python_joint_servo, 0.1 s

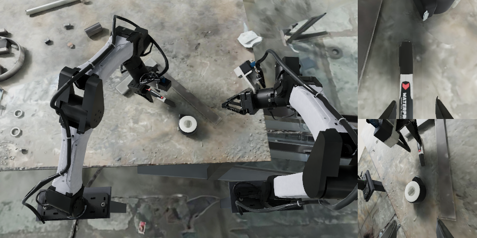R joints -5 88 52 -46 -56 -29, 278 -183 133, 15 82 -55, 54 -54 -65, 43. L joints -24 141 118 -79 29 103, 362 52 32, -36 -37 -86, -82 57 9, 43. Camera -35 -13 881, 34 -2 -94, -4 -100 1
right.servo_j([-0.087, 1.530, 0.913, -0.810, -0.975, -0.499])
right.gripper.move(0.043)
left.servo_j([-0.414, 2.469, 2.059, -1.373, 0.514, 1.798])
left.gripper.move(0.043)

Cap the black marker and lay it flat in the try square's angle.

right.gripper.move(0.044)
left.servo_j([-0.383, 2.443, 2.274, -1.550, 0.517, 1.833])
left.gripper.move(0.044)
